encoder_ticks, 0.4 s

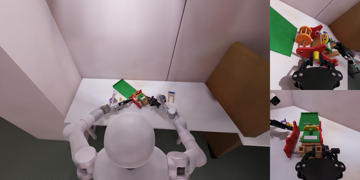R joints 31 37 -39 -76 40 5 25, 602 -129 78, 70 69 -21, 71 -71 3, 18. L joints -61 35 90 -60 -112 7 -31, 609 59 56, 55 -81 -19, -50 -50 71, 18. Camera -122 -31 1109, 63 4 -78, 4 -100 -1
2400,2473,1601,1179,2500,2102,2333,18,1351,2449,3077,1370,773,2124,1698,18

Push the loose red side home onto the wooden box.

2407,2471,1603,1186,2515,2115,2342,3,1351,2449,3077,1370,773,2124,1698,5
